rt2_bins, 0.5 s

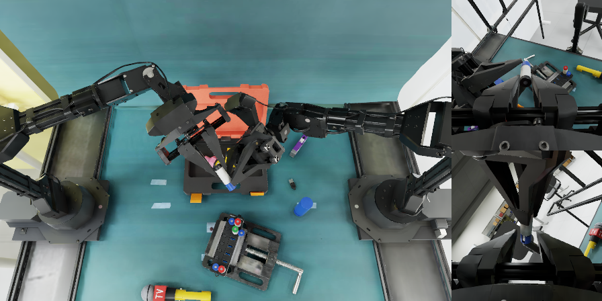R -14 -10 331, -79 60 9, 28 49 -82, 28. L 4 16 351, -65 -56 -52, -50 83 -27, 17. Camera -202 -7 873, 42 1 -91, 0 -100 -2

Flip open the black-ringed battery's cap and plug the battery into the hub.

0 126 127 127 133 137 111 160 128 128 128 184 168 176 255
